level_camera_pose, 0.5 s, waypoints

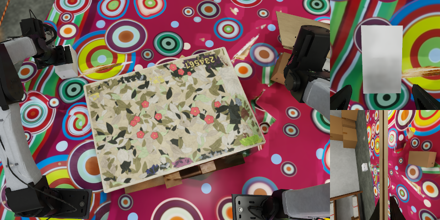R 409 591 379, 56 51 65, -16 84 -52, 11. L -445 832 497, -7 94 34, 98 -1 21, 91. Camera 938, -1 95 32, 100 2 0
R602648345556551565484584448011 L389708374493594534598499521091

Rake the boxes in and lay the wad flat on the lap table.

R586621335508541591511590458000 L389708374494594534598499521092
